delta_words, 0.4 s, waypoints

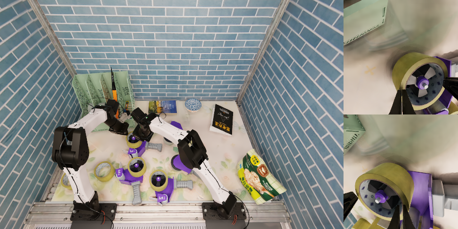R -178 808 483, -37 92 12, 86 39 -32, 5. L -262 801 514, 31 94 10, 91 -27 -32, 2. Camera 880, 1 77 64, 100 -1 0

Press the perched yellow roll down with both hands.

R right 7 down 31 near 7 tipnear 2 ccw 1 tipright 2 close 1 L right 1 down 28 near 9 tipnear 4 tipleft 1 close 1
